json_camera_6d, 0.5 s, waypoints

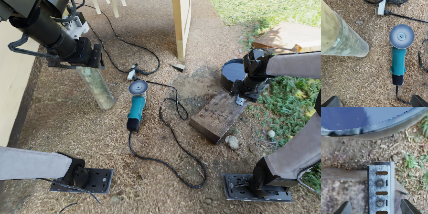R 386 -48 656, 22 34 91, 87 35 -34, 63. L -230 -131 425, 4 16 99, 100 4 -5, 92. Camera 586, -2 -61 -79
{"right": {"position": [0.386, -0.048, 0.656], "rotation": [0.433, -0.875, 0.217, 0.873, 0.348, -0.341], "gripper": 0.063}, "left": {"position": [-0.230, -0.131, 0.425], "rotation": [0.044, -0.986, 0.162, 0.998, 0.037, -0.048], "gripper": 0.092}}

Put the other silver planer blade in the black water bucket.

{"right": {"position": [0.389, -0.037, 0.665], "rotation": [0.432, -0.868, 0.246, 0.874, 0.336, -0.351], "gripper": 0.031}, "left": {"position": [-0.230, -0.131, 0.425], "rotation": [0.044, -0.986, 0.162, 0.998, 0.036, -0.048], "gripper": 0.092}}
